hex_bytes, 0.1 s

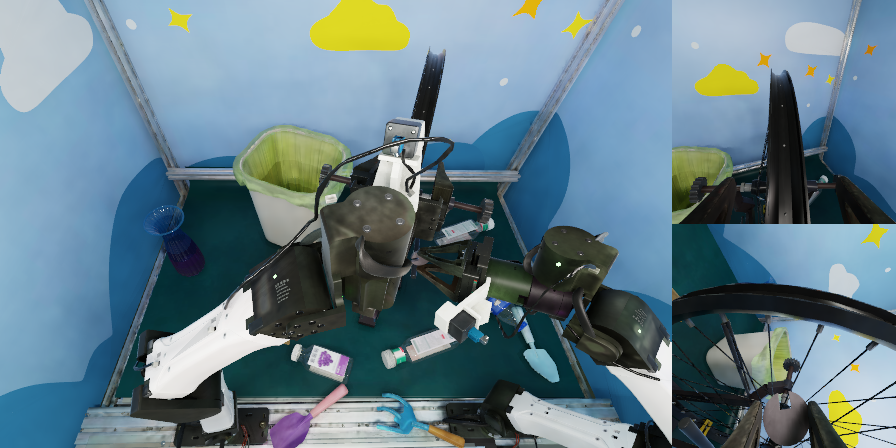R 157 439 273, -87 24 43, -16 -96 22, 32. L 105 283 321, 35 -3 94, 93 -10 -35, 68. Camera 870, 3 79 62, 100 -3 0

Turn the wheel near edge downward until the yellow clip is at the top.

800800800800800800B1F8008008008008008003CB
